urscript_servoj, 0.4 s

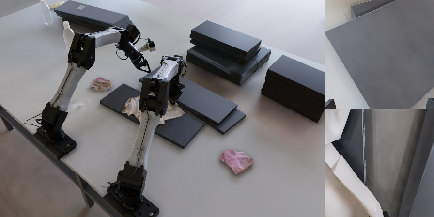R joints 24 151 141 -72 0 -73, 490 -16 36, 12 5 -99, 99 11 12, 9. L joints 9 142 127 -54 31 32, 566 227 89, 39 -46 -80, -54 -82 22, 95. Camera -326 -648 937, 56 48 -67, 65 -76 0
servoj([0.4158, 2.6369, 2.4570, -1.2628, 0.0054, -1.2826]) # right
rq_move(231) # right
servoj([0.1513, 2.4724, 2.2125, -0.9359, 0.5481, 0.5509]) # left
rq_move(0) # left

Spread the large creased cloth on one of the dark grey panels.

servoj([0.4181, 2.6502, 2.4864, -1.2840, 0.0082, -1.2814]) # right
rq_move(197) # right
